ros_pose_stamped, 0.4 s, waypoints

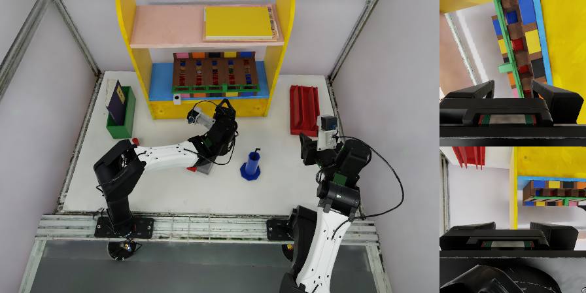R 216 -300 310, 93 17 -33, -17 98 0, 50. L 370 -41 239, 99 -7 -15, -13 24 -96, 52. Camera -198 -24 969, 49 -1 -87, 1 -100 1
right_pose: {position: {x: 0.2156, y: -0.2999, z: 0.3100}, orientation: {x: -0.070, y: 0.813, z: 0.052, w: 0.575}}
right_gripper: {position: 0.0503}
left_pose: {position: {x: 0.3701, y: -0.0413, z: 0.2392}, orientation: {x: -0.449, y: 0.612, z: -0.423, w: 0.495}}
left_gripper: {position: 0.0517}

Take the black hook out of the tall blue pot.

right_pose: {position: {x: 0.2156, y: -0.2998, z: 0.3101}, orientation: {x: -0.070, y: 0.813, z: 0.052, w: 0.576}}
right_gripper: {position: 0.0498}
left_pose: {position: {x: 0.3399, y: -0.0577, z: 0.2387}, orientation: {x: -0.263, y: 0.657, z: -0.456, w: 0.539}}
left_gripper: {position: 0.0358}
